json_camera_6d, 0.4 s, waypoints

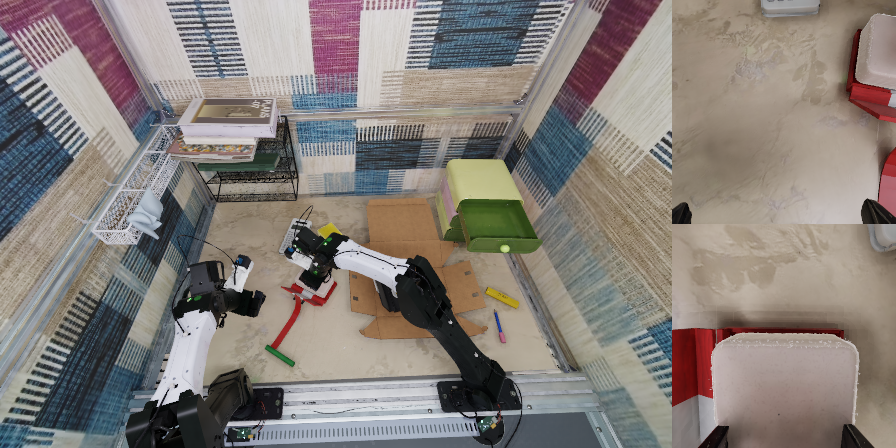R -75 176 934, -27 47 84, 49 -69 54, 59. L -257 204 831, 20 9 98, 95 22 -22, 94. Camera 883, -3 -63 -78
{"right": {"position": [-0.075, 0.176, 0.934], "rotation": [-0.831, -0.554, 0.046, 0.487, -0.687, 0.539], "gripper": 0.059}, "left": {"position": [-0.257, 0.204, 0.831], "rotation": [0.233, -0.971, 0.044, 0.951, 0.218, -0.217], "gripper": 0.094}}

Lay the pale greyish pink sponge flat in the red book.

{"right": {"position": [-0.072, 0.189, 0.948], "rotation": [-0.835, -0.546, 0.064, 0.488, -0.683, 0.543], "gripper": 0.053}, "left": {"position": [-0.257, 0.204, 0.831], "rotation": [0.233, -0.971, 0.044, 0.951, 0.219, -0.218], "gripper": 0.094}}
